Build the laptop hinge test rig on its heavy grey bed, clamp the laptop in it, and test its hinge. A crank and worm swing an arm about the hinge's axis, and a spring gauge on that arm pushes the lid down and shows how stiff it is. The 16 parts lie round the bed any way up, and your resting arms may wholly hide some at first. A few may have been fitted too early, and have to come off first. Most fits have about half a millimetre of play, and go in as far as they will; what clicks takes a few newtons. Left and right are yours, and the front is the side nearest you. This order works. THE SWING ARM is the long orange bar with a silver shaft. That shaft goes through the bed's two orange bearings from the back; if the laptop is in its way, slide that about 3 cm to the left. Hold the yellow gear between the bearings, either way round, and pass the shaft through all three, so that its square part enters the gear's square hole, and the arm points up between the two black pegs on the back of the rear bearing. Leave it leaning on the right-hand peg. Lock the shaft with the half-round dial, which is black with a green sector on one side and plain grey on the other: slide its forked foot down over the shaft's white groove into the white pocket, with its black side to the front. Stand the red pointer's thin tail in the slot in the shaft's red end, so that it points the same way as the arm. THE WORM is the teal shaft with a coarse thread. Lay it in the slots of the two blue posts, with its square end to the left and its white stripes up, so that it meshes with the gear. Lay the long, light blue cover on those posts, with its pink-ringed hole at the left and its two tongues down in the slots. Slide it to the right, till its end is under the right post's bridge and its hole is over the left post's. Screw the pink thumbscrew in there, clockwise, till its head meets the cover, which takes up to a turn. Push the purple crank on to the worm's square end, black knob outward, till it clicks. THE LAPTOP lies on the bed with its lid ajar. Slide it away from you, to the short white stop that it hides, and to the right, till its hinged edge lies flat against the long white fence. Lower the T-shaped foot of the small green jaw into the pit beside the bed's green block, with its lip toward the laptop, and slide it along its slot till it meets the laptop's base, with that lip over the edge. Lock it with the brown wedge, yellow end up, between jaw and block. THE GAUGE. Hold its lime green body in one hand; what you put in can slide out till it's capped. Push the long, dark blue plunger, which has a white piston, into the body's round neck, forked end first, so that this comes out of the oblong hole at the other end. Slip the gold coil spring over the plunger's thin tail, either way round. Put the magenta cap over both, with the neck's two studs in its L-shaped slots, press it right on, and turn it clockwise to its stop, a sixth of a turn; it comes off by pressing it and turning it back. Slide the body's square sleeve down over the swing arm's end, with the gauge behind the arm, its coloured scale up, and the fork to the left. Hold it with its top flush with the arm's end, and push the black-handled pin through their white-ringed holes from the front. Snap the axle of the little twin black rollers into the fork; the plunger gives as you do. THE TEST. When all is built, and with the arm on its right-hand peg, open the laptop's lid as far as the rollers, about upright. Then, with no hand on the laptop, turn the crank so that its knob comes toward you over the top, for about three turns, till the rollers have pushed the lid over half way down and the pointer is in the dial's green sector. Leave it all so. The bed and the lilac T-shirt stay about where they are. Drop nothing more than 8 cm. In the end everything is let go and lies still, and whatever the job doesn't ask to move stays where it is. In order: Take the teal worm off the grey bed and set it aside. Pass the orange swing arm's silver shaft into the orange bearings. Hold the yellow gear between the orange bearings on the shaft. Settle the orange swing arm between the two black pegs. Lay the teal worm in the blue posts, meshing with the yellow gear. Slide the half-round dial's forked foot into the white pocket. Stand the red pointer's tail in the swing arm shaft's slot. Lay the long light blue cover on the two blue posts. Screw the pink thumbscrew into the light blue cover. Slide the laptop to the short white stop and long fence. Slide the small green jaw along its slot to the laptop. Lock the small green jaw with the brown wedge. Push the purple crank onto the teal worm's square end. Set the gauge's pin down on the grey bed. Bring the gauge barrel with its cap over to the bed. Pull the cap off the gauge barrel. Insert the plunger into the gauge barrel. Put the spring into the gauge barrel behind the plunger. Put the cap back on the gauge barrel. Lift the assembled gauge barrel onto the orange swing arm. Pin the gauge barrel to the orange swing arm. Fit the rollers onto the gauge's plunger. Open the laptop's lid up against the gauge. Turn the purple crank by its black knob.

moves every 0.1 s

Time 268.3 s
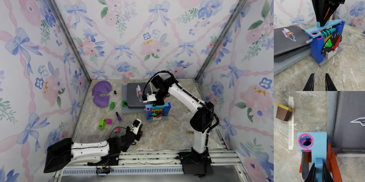C553 R533682360471596496489501599012 L510686326553526581583501445020

R500513499
R500513500
R500509500
R500506500
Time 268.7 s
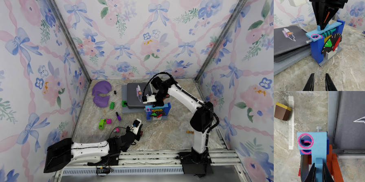C553 R533684360472596496489501599012 L510686326553526581583501445020

R500504499
R500504499
R500504499
R500503499
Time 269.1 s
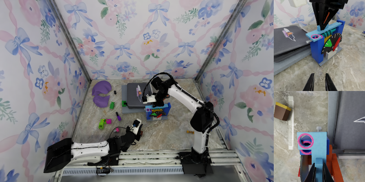C553 R533685360472596496489501599012 L510686326553526581583501445020

R500503499
R500503499
R500502500
R500502500
R500502500
R500502500
R500502499
R500502500
R500502500
R500502499
R500502499
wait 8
R500506499498500499490
R501510497496500498490
R505510498496501497490
R508511500496501496490
R513511500496502495490
R517511500496502494490
R519511499496502493490
R521511499496502493490
R522509499497502493490
R524508499497502494490
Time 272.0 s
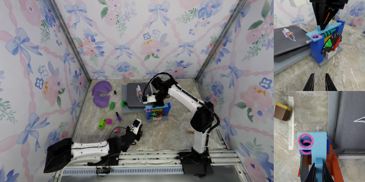C553 R534685360471596496489501599012 L510686326553526581583501445020

R523507500498501494490
R522507500498501495490
R519506499498501495490
R518507499498502494490
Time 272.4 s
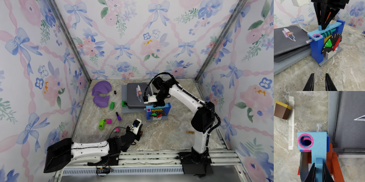C553 R535685360471596495488501599012 L510686326553526581583501445020

R518507500498502494490
R518507500498502494490
R517507500498502494490
R517507500498502494490
R517507500498502494490
R516506499498502495490
R516506499498502495490
R518506499498502495490
R520506499498502495490
